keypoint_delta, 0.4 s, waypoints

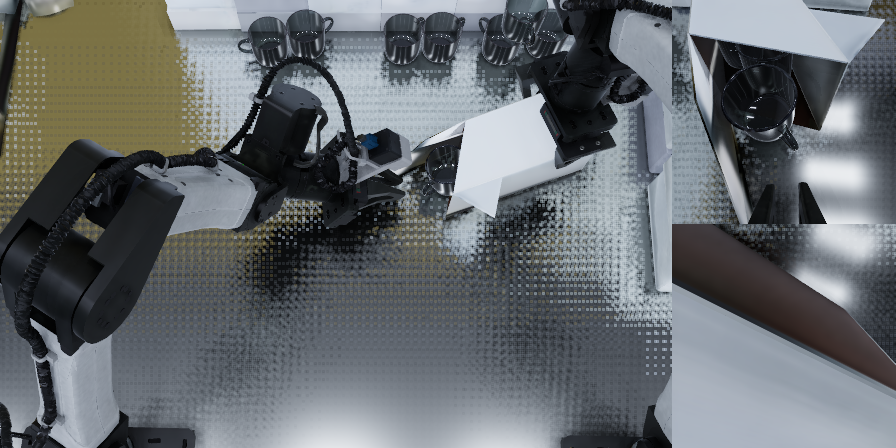R 239 789 403, -8 100 -4, 33 -1 -94, 86. L 45 813 339, 87 50 8, 9 -1 -100, 15. Camera 852, -3 94 34, 100 4 0

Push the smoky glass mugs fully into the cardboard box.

R500500500501500495498500505 L500501499498502514500502485
